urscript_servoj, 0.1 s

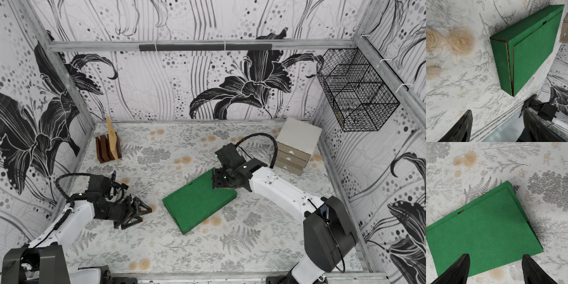R joints 35 94 72 -38 0 30, 331 -69 135, 40 29 -87, 16 -95 -25, 59. L joints 4 74 38 -45 46 -21, 220 205 91, 18 -68 -71, 28 -66 70, 59. Camera -117 -38 910, 63 0 -78, -1 -100 0
servoj([0.6169, 1.6451, 1.2524, -0.6568, -0.0065, 0.5236]) # right
rq_move(92) # right
servoj([0.0777, 1.2907, 0.6625, -0.7780, 0.7998, -0.3594]) # left
rq_move(93) # left

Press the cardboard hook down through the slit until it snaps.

halt
